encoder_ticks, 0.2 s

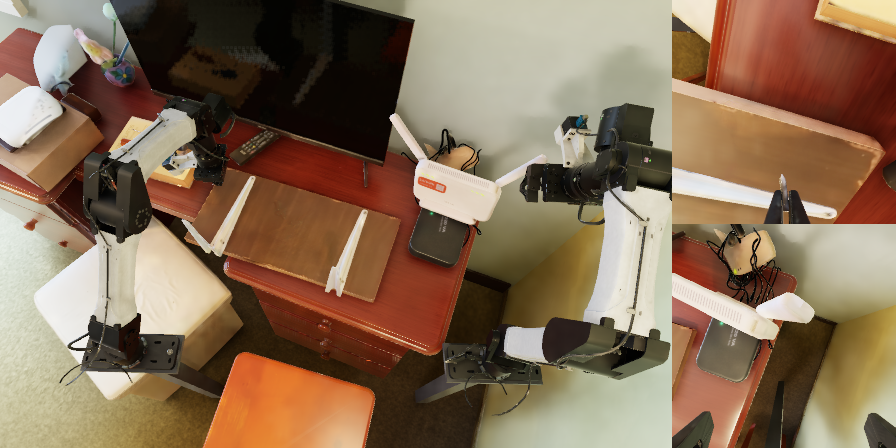R joints -13 77 97 -84 -6 -11, 272 -445 308, 45 1 -89, -1 -100 -2, 95. L joints -18 131 115 -74 1 -108, 423 264 69, -2 -1 -100, 100 0 -2, 6. Camera -163 -42 962, 47 0 -88, 3 -100 1
1896,2920,3147,1090,1977,1922,95,1846,3543,3352,1206,2056,819,6

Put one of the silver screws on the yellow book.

1896,2920,3147,1090,1977,1922,95,1846,3543,3352,1206,2056,819,2
